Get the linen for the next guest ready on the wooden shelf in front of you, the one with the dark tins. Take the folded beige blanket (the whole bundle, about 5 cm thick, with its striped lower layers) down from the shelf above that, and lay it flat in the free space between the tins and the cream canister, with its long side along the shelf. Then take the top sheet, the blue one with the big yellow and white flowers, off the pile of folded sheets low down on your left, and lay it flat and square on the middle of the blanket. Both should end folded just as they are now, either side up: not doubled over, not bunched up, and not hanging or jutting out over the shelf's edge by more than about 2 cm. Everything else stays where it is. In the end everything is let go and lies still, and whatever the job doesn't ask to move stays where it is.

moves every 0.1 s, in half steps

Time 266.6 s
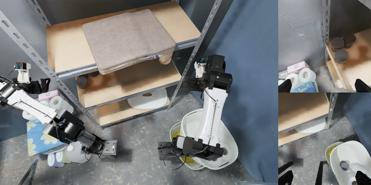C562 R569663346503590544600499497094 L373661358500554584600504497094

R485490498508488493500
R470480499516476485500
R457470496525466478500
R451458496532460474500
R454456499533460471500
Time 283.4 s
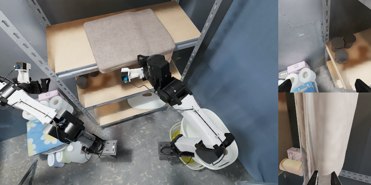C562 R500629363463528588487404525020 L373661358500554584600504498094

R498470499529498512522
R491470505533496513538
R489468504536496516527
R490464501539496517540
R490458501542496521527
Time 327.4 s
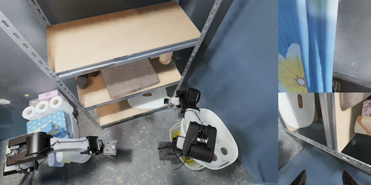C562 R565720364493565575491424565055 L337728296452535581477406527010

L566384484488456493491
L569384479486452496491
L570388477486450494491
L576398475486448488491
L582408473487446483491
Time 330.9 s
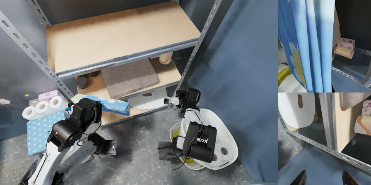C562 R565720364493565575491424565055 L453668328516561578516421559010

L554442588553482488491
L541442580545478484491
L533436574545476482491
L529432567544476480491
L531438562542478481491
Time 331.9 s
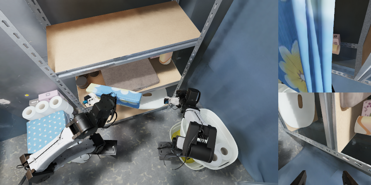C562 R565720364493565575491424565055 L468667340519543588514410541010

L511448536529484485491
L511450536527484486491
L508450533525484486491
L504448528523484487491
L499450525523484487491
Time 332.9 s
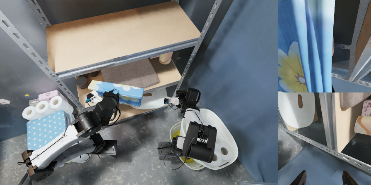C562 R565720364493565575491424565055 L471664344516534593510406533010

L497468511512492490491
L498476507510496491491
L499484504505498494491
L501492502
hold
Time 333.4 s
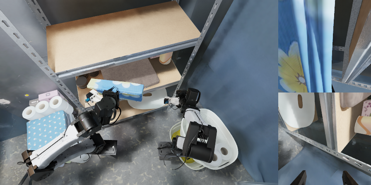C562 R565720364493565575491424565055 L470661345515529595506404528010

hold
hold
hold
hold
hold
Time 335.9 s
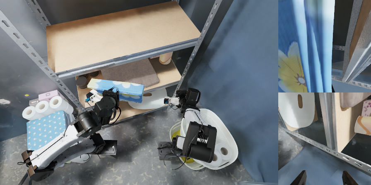C562 R565720364493565575491424565055 L471661345516530594506404529010

hold
hold
hold
hold
L521504521510492499491
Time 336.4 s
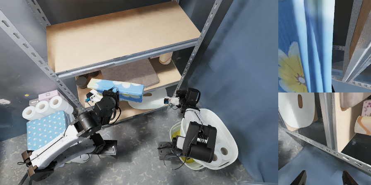C562 R565720364493565575491424565055 L471660345515529594506404529010

L540510542518486499491
L556516560527480498491
L563524569529478498491
L557512570534474494491
L552498568537474491491
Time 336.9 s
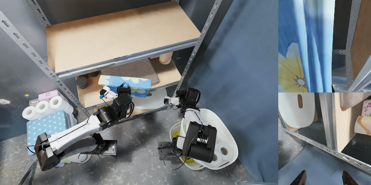C562 R565720364493565575491424565055 L481668356506522597510403522010

L538484570540474486491
L528482573540474486491
L521488569536476489491
L508490573531476491491
L501484577529480491491
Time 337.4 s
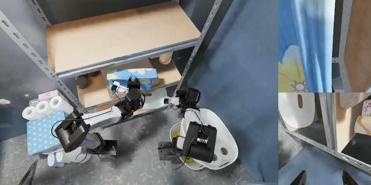C562 R565720364493565575491424565055 L490671373490503599508400504010

L498476582528482489491
L497470585526484490491
L496476583523488493491
L493484581518490497491
L495488560514494498491
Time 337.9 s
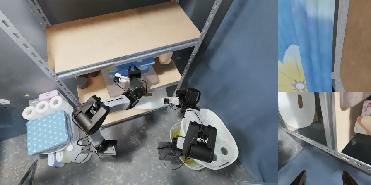C562 R565720364493565575491424565055 L487669389476493597505400494010

L497494559511498501491
L499498565509500501491
L496500583509500501491
L501504566507504502491
L501508565505506503491
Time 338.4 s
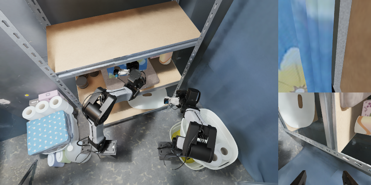C562 R565720364493565575491424565055 L482669404467489594505401490010

L500508567503506503491
L496506583505506503491
L498508568503506503491
L500514567500508506491
L501516571498508507491
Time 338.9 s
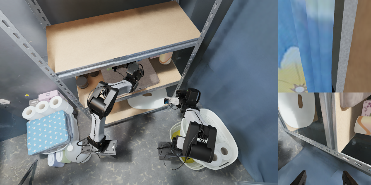C562 R565720364493565575491424565055 L477669418462486591505401486010

L498516584498508507491
L498518570497508505491
L496524570495508506491
L498524576495508506491
L498520589497508505491
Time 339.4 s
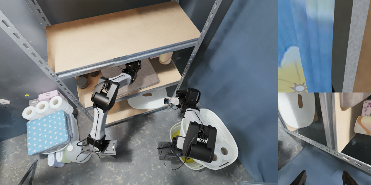C562 R565720364493565575491424565055 L472669432458484590506401485010

L501522571495508506491
L506532548495510504491
L514538531493512504491
L528544502494512502491
L537550476494512500491
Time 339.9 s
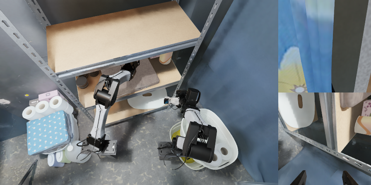C562 R565720364493565575491424565055 L469673439457485589508401488010

L543556449491512499491
L545558428491510497491
L542544433488510495491
L540552433486508496491
L536556433486508494491
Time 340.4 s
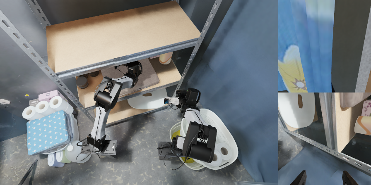C562 R565720364493565575491424565055 L475681429459490591507401492010

L527544437488506493491
L528538433489506493491
L527538431491504492491
L523538437489504493491
L524548436489504493491
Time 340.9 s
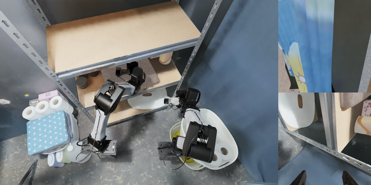C562 R565720364493565575491424565055 L480691417460498592504400499010

L523554432488504493491
L519552440488504493491
L521558437486504494491
L520560435486502494491
L516554443486502496491
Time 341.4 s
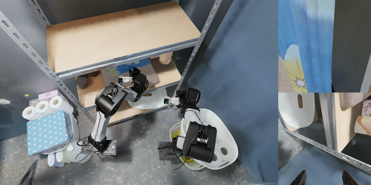C562 R565720364493565575491424565055 L483698408461504592500400504010

L515564439484502496491
L513568440484502496491
L509562447484502496491
L508560451487502498491
L506560456487502498491
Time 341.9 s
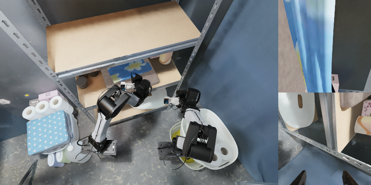C562 R565720364493565575491424565055 L487706399460509591497400508010

L506564456485504500491
L504566459484504501491
L502566464484504503491
L501564470485504505491
L500564473485504505491
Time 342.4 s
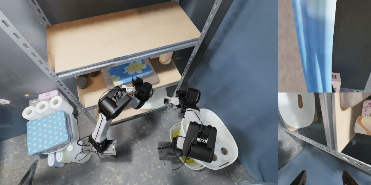C562 R565720364493565575491424565055 L488710395460512591492401509010

L498566473483504507491
L499570471483504507491
L499574471482506510491
L499572471482506510491
L499566475482506510491
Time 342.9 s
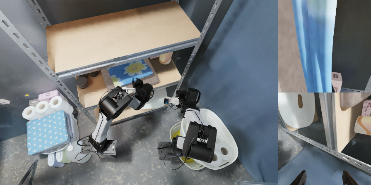C562 R565720364493565575491424565055 L489712394461513591491401510010

L497560478485504511491
L495558478485504511491
L495558478485504511491
L495554478485504511491
L495548483486504510491
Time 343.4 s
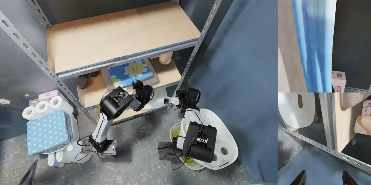C562 R565720364493565575491424565055 L489716393462515591492401513010

L494532487490502509491
L494516494494500506491
L495506497
L496502499
L496500499
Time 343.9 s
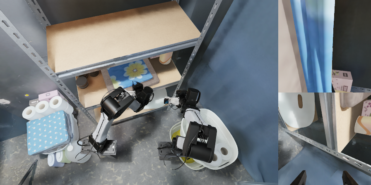C562 R565720364493565575491424565055 L489720391462518591495402517010

hold
hold
hold
hold
hold
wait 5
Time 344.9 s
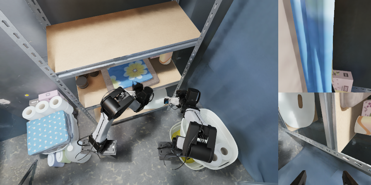C562 R565720364493565575491424565055 L489720391462518591496402517010

L499494498500500500514
L499490498500500500510
L501486496500500500525
L505480494501500498516
L515482468503504497510
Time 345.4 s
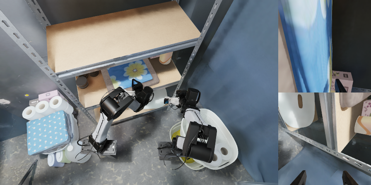C562 R565720364493565575491424565055 L488719391461518590496402518035

L527488444501510498500
L538486426501514498500
L544480424503516495500
L541452421501524491500
L535426416499532490500
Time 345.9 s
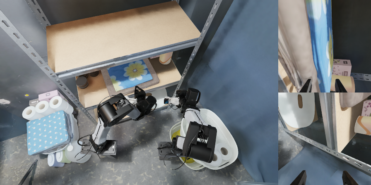C562 R565720364493565575491424565055 L494716374471519594501402520036

L534404412496540489500
L542398412492546488500
L536440441492536494500
L527482471490524501500
L517516495491512505500
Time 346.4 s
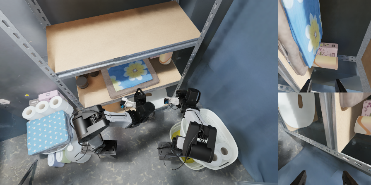C562 R565720364493565575491424565055 L498699361490519598498402519036

L515522500491510505500
L515514500494508500500
L515512502495508497500
L513508502497506497500
L509504503
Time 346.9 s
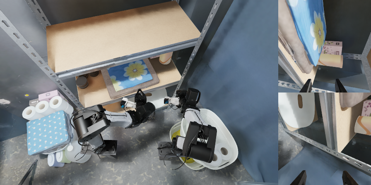C562 R565720364493565575491424565055 L499702361492523597502403523036

L505498503
L502494501
L501494502
L501494502
L501494502
L501494502
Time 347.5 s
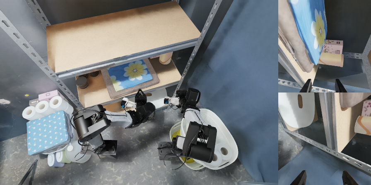C562 R565720364493565575491424565055 L500703361494523597501403523036

L501494502
L501496502
L501496502
hold
hold
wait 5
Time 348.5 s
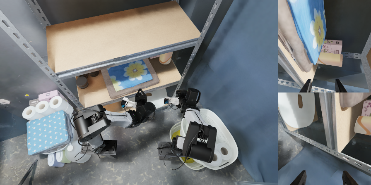C562 R565720364493565575491424565055 L500702361494523597501403523036

hold
hold
hold
hold
hold
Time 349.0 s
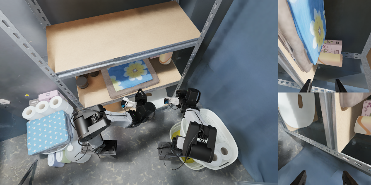C562 R565720364493565575491424565055 L500702361494523597500403523036

hold
hold
hold
hold
hold
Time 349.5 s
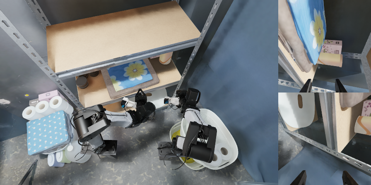C562 R565720364493565575491424565055 L500702361494523597500403523036

done
